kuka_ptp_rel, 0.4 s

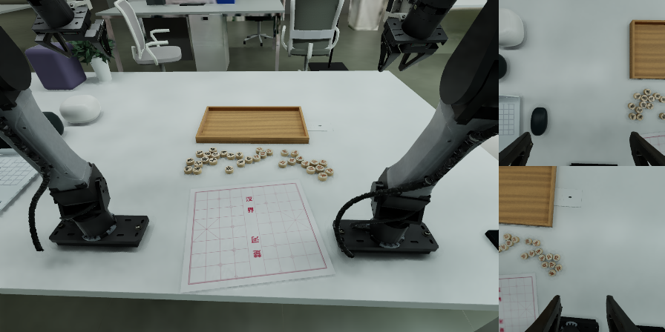R joints -10 72 91 -85 -7 -14, 251 -337 294, 41 4 -91, 8 -100 -1, 45. L joints 14 78 99 -83 6 11, 279 363 320, 48 2 -88, 3 -100 -1, 93. Camera -327 -45 480, 77 4 -64, 4 -100 -2

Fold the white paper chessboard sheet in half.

R: PTP_REL {A1 7.83, A2 -7.33, A3 -8.33, A4 -0.80, A5 1.77, A6 -2.56}
R: GRIP(31.2)
